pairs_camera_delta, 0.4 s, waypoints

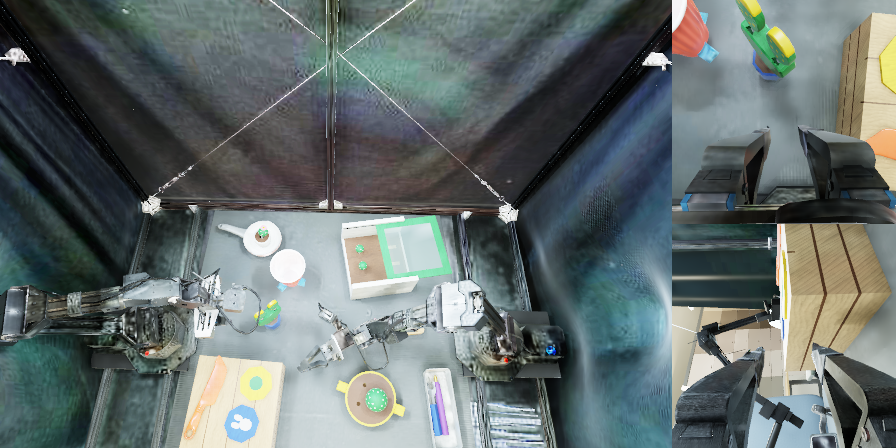R -89 376 1068, -90 40 -16, 3 42 91, 35. L -280 239 1074, 35 44 83, -1 89 -46, 24. Camera 1220, 2 -43 -90

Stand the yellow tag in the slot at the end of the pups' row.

R: position x=+0 y=+0 z=+0 rotation rx=-0.2 ry=+0.1 rz=+0.2 grip=+1 | L: position x=+4 y=+48 z=-22 rotation rx=+0.8 ry=-1.1 rz=-1.8 grip=-7
